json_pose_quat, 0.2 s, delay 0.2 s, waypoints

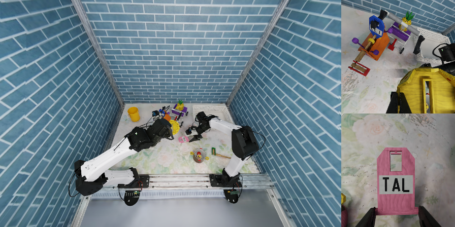R 279 -80 91, -15 64 -76, 94 33 9, 59. L 224 99 310, 74 -27 -62, -3 -93 37, 4. Camera -138 74 864, 65 -1 -76, -1 -100 1
{"right": {"position": [0.279, -0.080, 0.091], "rotation": [0.257, -0.529, -0.773, -0.237], "gripper": 0.059}, "left": {"position": [0.224, 0.099, 0.310], "rotation": [0.178, 0.898, 0.060, 0.398], "gripper": 0.004}}

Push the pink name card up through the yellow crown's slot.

{"right": {"position": [0.258, -0.063, 0.141], "rotation": [0.304, -0.507, -0.726, -0.352], "gripper": 0.050}, "left": {"position": [0.205, 0.093, 0.320], "rotation": [0.175, 0.896, 0.066, 0.404], "gripper": 0.000}}
